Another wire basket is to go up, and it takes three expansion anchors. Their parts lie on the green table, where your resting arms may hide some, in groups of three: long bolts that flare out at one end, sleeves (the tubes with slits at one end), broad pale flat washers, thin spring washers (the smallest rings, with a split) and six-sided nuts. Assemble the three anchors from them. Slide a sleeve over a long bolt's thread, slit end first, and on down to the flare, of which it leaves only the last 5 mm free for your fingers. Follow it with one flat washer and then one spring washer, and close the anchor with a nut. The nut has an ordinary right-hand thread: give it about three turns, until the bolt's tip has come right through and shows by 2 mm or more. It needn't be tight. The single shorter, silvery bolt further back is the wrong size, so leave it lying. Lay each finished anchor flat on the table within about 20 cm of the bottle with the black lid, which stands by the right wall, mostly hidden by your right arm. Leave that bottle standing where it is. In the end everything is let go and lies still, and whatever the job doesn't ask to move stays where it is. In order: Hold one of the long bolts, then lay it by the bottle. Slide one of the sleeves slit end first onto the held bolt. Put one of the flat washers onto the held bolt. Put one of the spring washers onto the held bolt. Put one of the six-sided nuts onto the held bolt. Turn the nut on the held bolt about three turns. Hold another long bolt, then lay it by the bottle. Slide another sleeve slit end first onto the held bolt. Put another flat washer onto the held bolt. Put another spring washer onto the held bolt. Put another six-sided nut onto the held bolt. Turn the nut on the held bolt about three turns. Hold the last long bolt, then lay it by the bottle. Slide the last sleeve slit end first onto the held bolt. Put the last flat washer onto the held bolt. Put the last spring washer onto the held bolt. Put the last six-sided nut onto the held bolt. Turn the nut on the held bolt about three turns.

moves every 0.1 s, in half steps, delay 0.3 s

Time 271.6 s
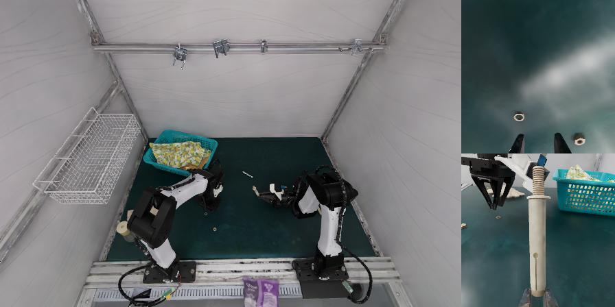C550 R533709358401509514514494599010 L475713341503600496589495454024

L477500502505504504500
L476502501505502504500
L477502499
L480498499
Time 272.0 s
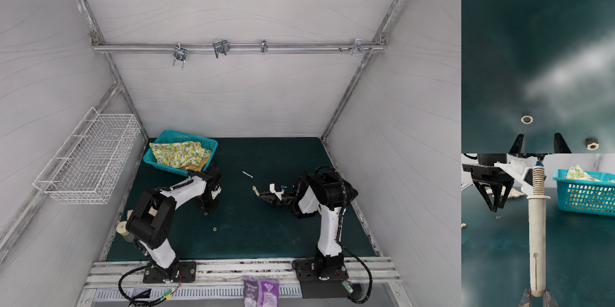C550 R533709358401509514514494599010 L473715340502600497588497452024

L486494501
L489490504
L489490501
L489490501
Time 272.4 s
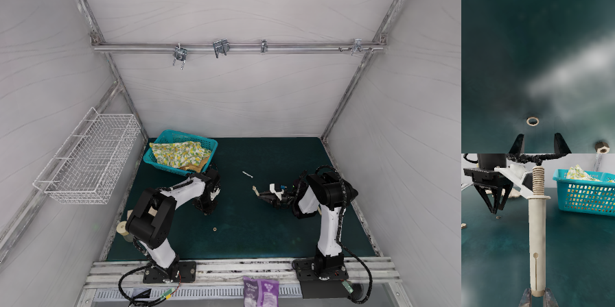C550 R533709358401509514514494599010 L471716340501600497588498452024

L489490501
L490490500
L494494498
L495500496
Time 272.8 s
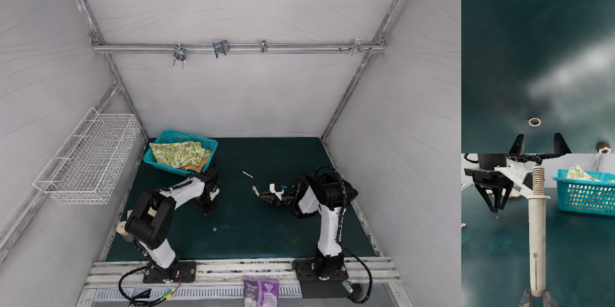C550 R533709358401509514514494599010 L471716341501600499588499452024

L497502495
L497502495
L498500496
hold
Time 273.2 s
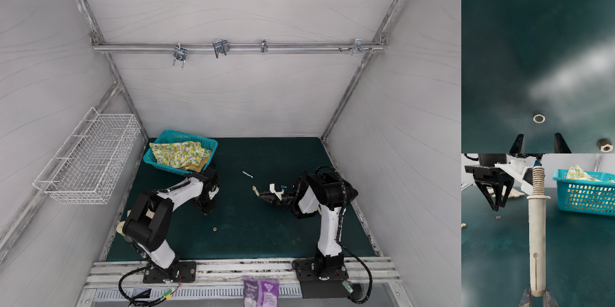C550 R533709358401509514514494599010 L470715341501600500588499452024

hold
hold
hold
L500512500
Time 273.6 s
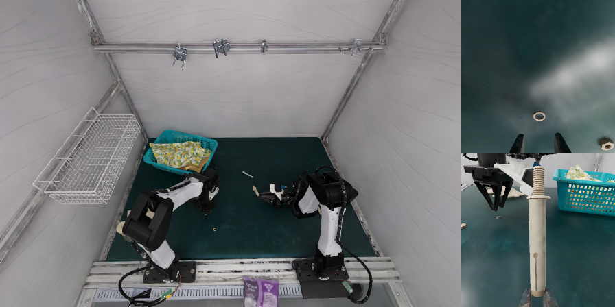C550 R533709358401509514514494599010 L470715340500600499588499452024

L498520499
L498526499
L499526502
L502526504
L503522505
L503524505
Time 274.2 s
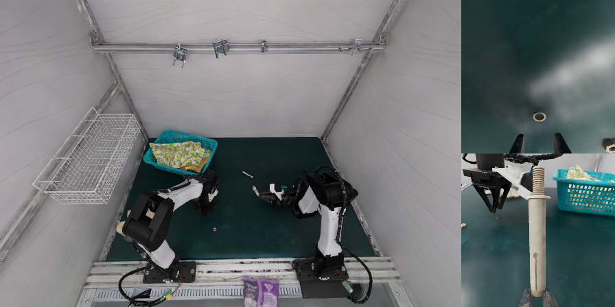C550 R533709358401509514514494599010 L469717339500600498588499452024

L505526507
L503526505
L503522505
L503516505
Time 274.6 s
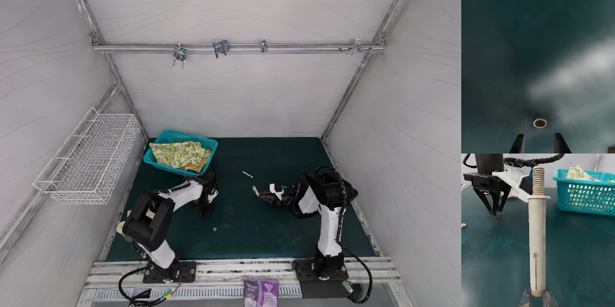C550 R533709358401509514514494599010 L469720339501600499588499452024

L502514504
L502514501
L502512501
L500506500
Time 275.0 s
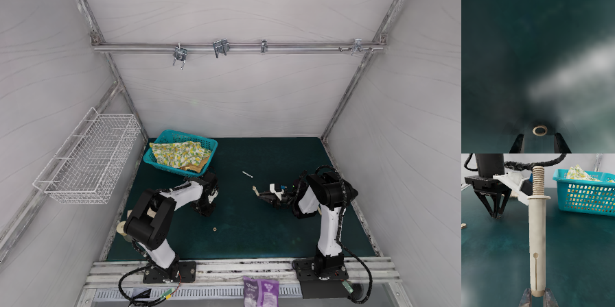C550 R533709358401509514514494599010 L469721339501600500588499452024

hold
hold
L502502501500500500476
L502502501500502500476
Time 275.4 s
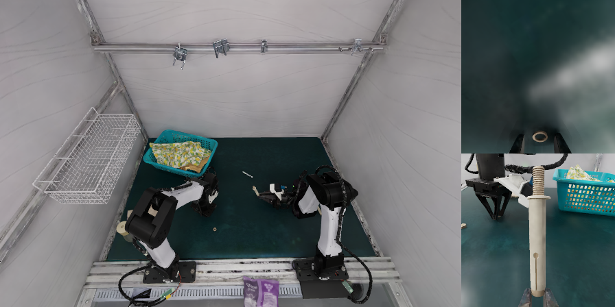C550 R533709358401509514514494599010 L469722339500600499588499452024

L500502500500500500490
L501502498500500500490
L501502498500500500490
L501502498
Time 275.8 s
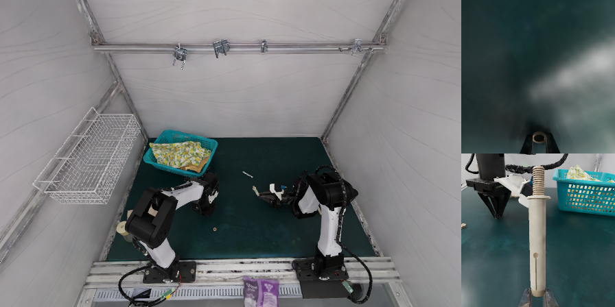C550 R533709358401509514514494599010 L469722340500600500588500452011

L501504498
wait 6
L516464503498500496490
L532424508498502493490
L560392518500502487490
L583374525501502480490
L589374514499502476490
L587378507495500478490
L587386502492500478490
L590390501492500478490
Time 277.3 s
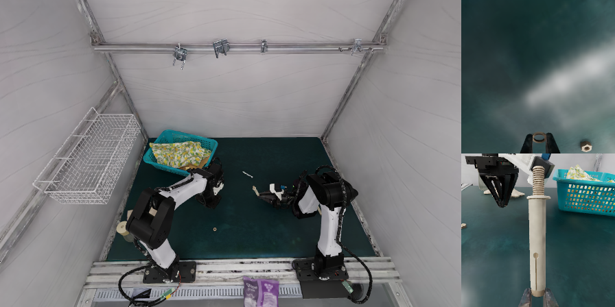C550 R533709358401509514514494599010 L480706346508600503586495449011

L585408500491500480490
L580422501493500481490
L576436503493500484490
L580450507493500484490
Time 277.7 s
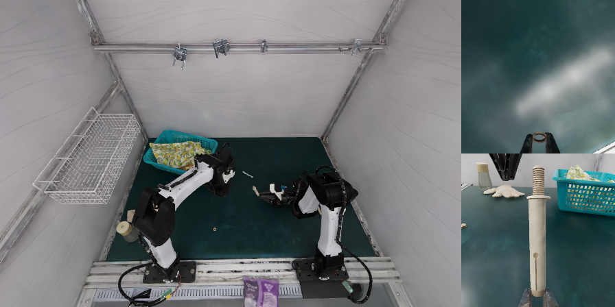C550 R533709358401509514514494599010 L496689351520598504584485448011

L588458510495500481490
L586464512497500482490
L564468504497500485490
L557470506499498486490
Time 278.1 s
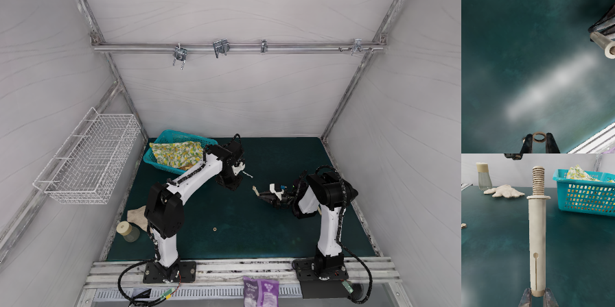C550 R533709358401509514514494599010 L506685354525597502583480447011

L551472504499498486490
L553474505500500484490
L551476504500500487490
L547474503501500486490
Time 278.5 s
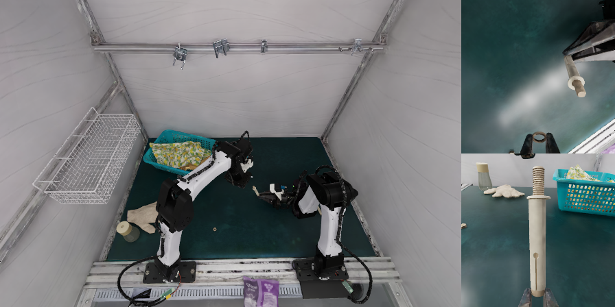C550 R533709358401509514514494599010 L515685356529596500582475448011

L543472504503500487490
L534476500502500488490
L531480500503500490490
L530484499503502490490
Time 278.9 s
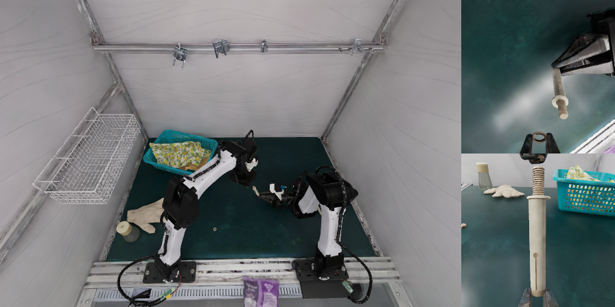C550 R533709358401509514514494599010 L519685357531595499581473448011

L530486499503502490490
L525488498503502490490
L522486495502500491490
L518486494501500493490
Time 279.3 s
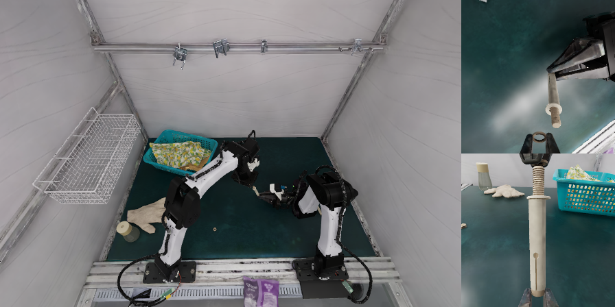C550 R533709358401509514514494599010 L521686357532595500581473448011

L516484493501500493490
L515484494501502493490
L514484493501502493490
L512484495499502494490
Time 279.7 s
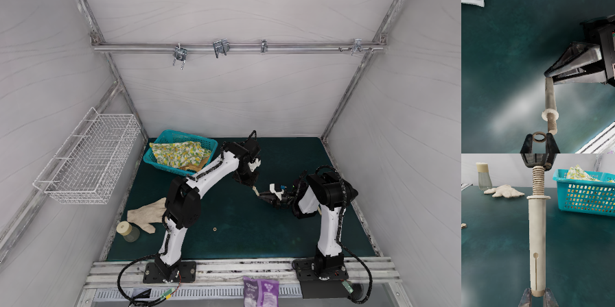C550 R533709358401509514514494599010 L522686358533594501581472448011

L508486496
L506486499
L504488501
L502488501
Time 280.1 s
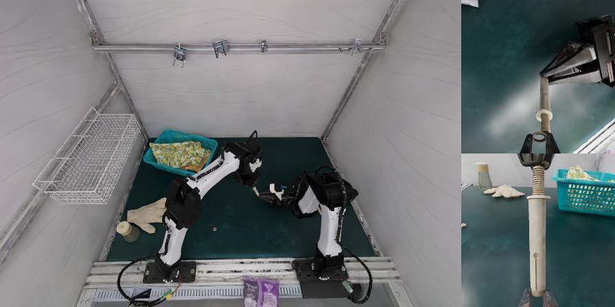C550 R533709358401509514514494599010 L524686357534594500580471448011

L500492500
L500494500
L498496499
hold
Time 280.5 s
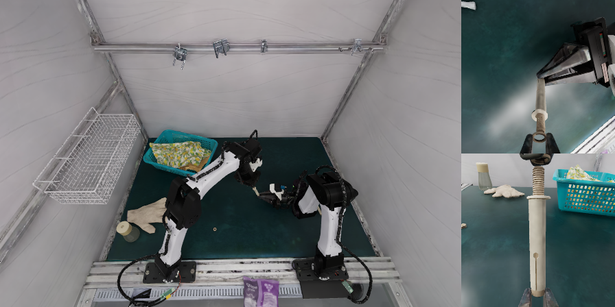C550 R533709358401509514514494599010 L524685357535594500580470447011

hold
hold
L500504497
L499508494
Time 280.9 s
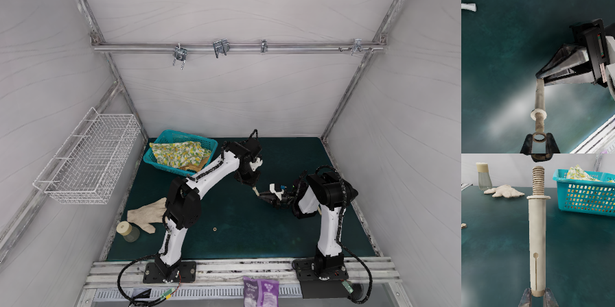C550 R533709358401509514514494599010 L524685357535593500579470447011

L501510496
L500512497
L500510500
L499508502
L499506502
L499506502
L497506500
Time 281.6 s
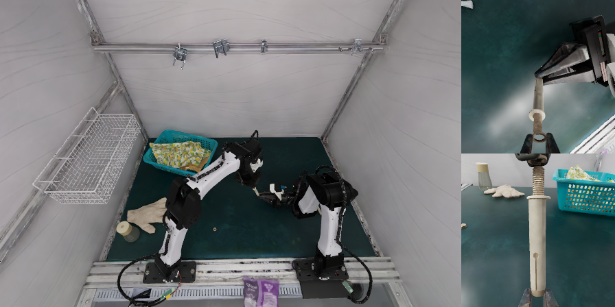C550 R533709358401509514514494599010 L525685356535594500579470447011

L497504500
hold
L499496502
L497494500
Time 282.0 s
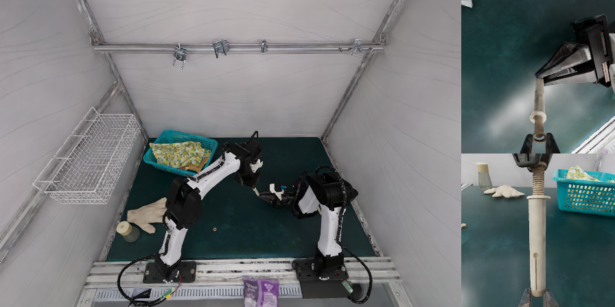C550 R533709358401509514514494599010 L525687356535594499580470447011

L497494500
L498494499
L498496499
L499496502
hold
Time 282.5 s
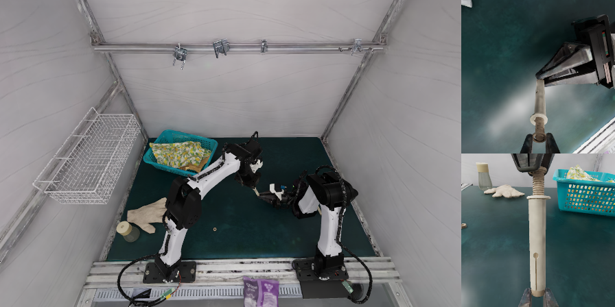C550 R533709358401509514514494599010 L525687356535594500579470447011

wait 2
L500500500
hold
L500504500
L502508501
L503512500
L504514501
L504514501
L504510501
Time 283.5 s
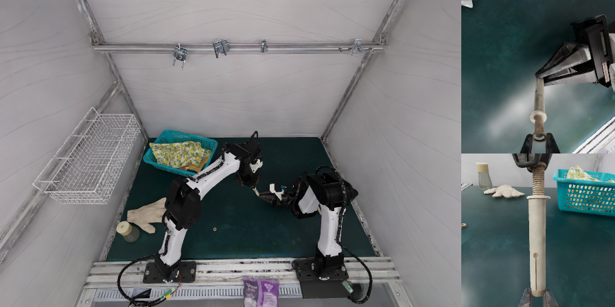C550 R533709358401509514514494599010 L525687356536593500579470447011

L503510500
L503510500
L501510498
L501510498
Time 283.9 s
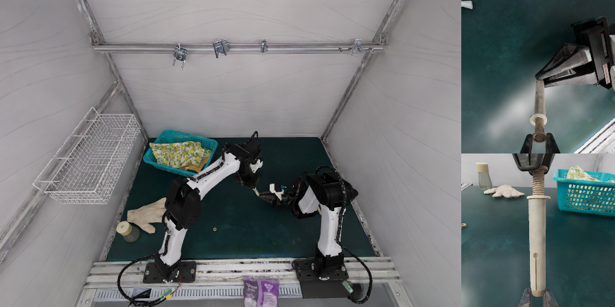C550 R533709358401509514514494599010 L525687357536593500579470447011

L501508498
L501506498
hold
hold
hold
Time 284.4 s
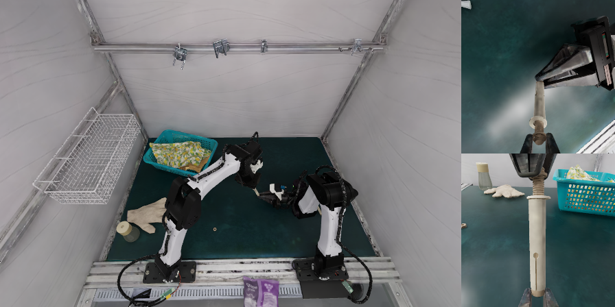C550 R533709358401509514514494599010 L525688356536593500579470447011

hold
hold
L500502500500500500514
L500502500500500500514
L500502500500500500512
L500502500
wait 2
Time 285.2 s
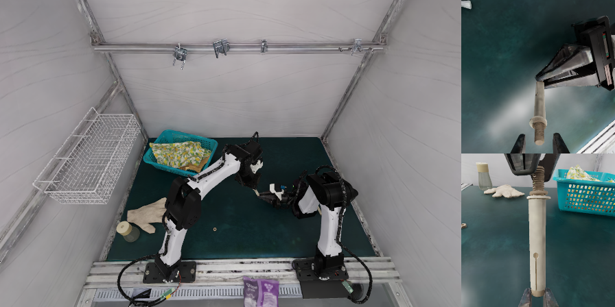C550 R533709358401509514514494599010 L525688356536593500579470447023

L496488499
L490474500
L484462500
L482450500
L462454484503498503500
L441466464502496507500
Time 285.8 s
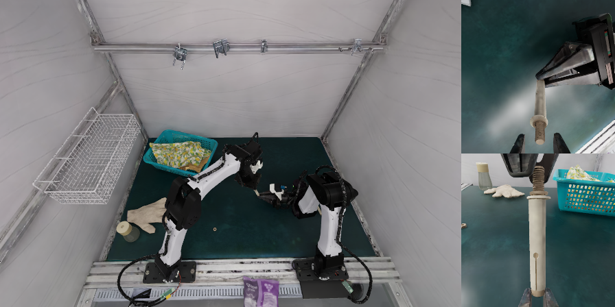C550 R533709358401509514514494599010 L524688356534594499580470448023

L424478450501494511500
L421490448501494514500
L423504452501494514500
L428518456501492514500
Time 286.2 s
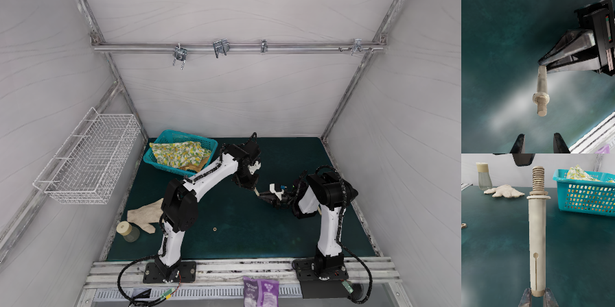C550 R533709358401509514514494599010 L518685351531595499581473448023

L432528460501492514500
L438532465505492512500
L442534467505492512500
L445538470505492512500
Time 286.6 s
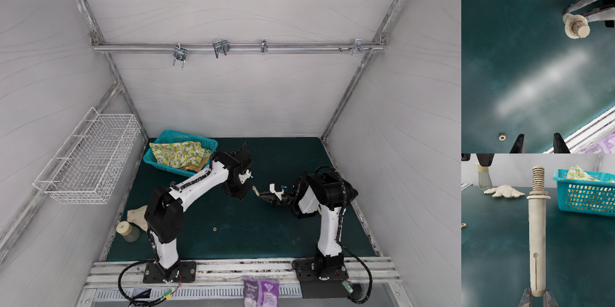C550 R533709358401509514514494599010 L507689341522597497584479451023

L449542471505492512500
L452546470505492512500
L452548470505492512500
L453548472505492512500
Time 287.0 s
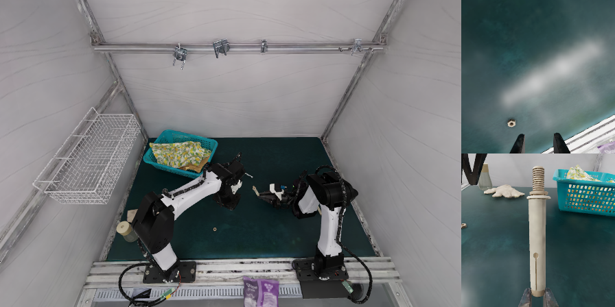C550 R533709358401509514514494599010 L497697334515599497587486454023

L456544474504494511500
L469528484505494507500
L475522490505496507500
L478518489506496505500
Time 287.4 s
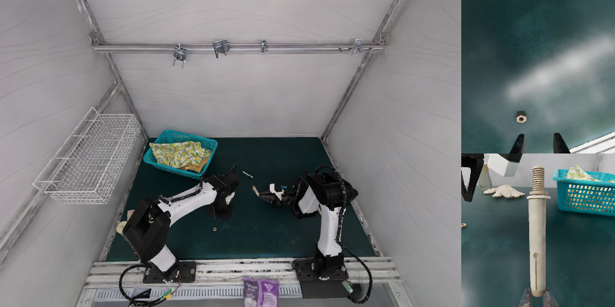C550 R533709358401509514514494599010 L488707327507600497590493456023

L476520488505496507500
L477516487502496507500
L481512492503496505500
L484510494503498505500
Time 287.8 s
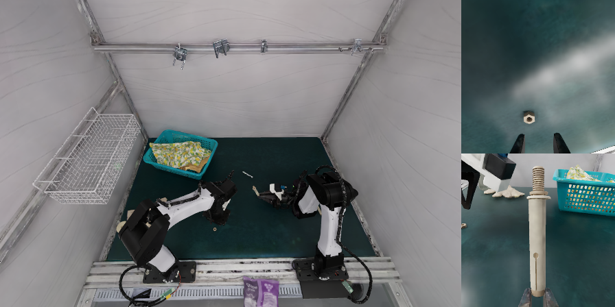C550 R533709358401509514514494599010 L485711325504600498590495457023

L484508494
L485506493502498504500
L484506492
L484506492502498504500
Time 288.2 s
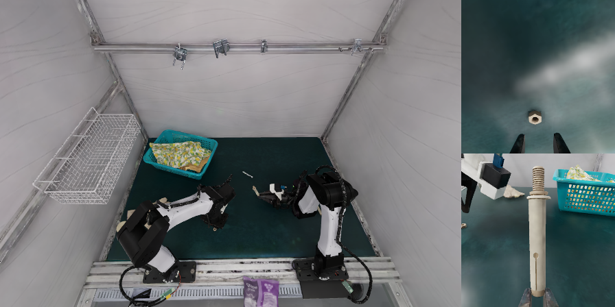C550 R533709358401509514514494599010 L483714323502600499591497458023

L488502495
L491500498
L493496499
L493496499
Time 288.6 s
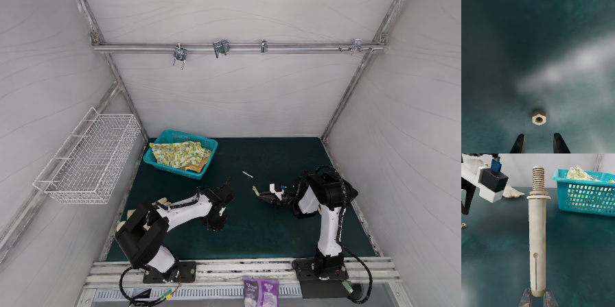C550 R533709358401509514514494599010 L481715322501600499591498458023

L491496498
L491496498
L493496496
L493498496
L494500495
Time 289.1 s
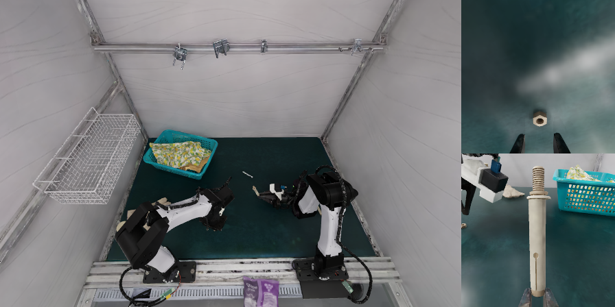C550 R533709358401509514514494599010 L482715322502600500591499459023

L495502496
L497502497
hold
hold
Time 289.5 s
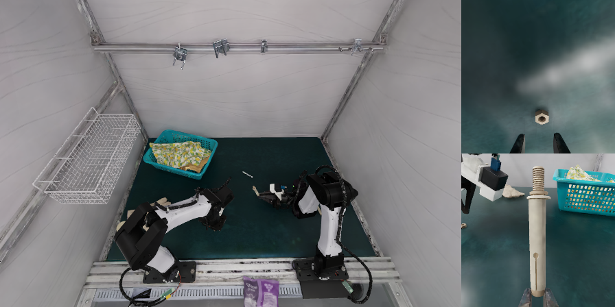C550 R533709358401509514514494599010 L481715322501600500591499459023

hold
L501512498
L503520497
L504526498
L509526502
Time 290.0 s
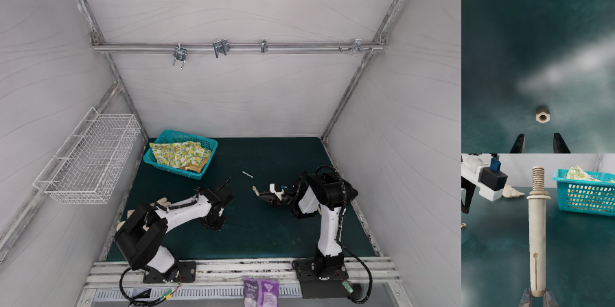C550 R533709358401509514514494599010 L481715322500600500591500459023

L509526505
L509522505
L511522506
L511522506
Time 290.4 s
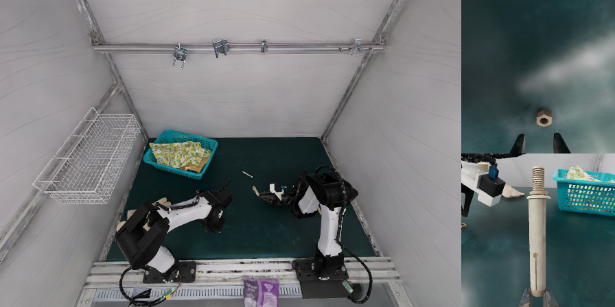C550 R533709358401509514514494599010 L480719321500600499591500459023

L508522506
L506516505
L508510506
L508508506
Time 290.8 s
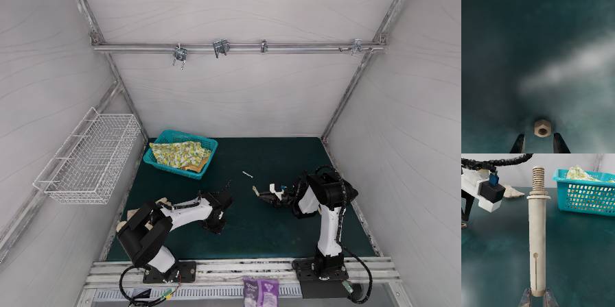C550 R533709358401509514514494599010 L480721321500600499591500459023

L506508505
L506508505
L505506504
L503502503
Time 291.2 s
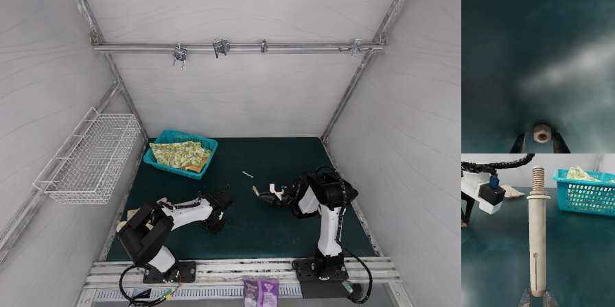C550 R533709358401509514514494599010 L481721321500600500591500459023

L503502503
L503502503500500500476
L503502503500500500476
L500502503499500502489
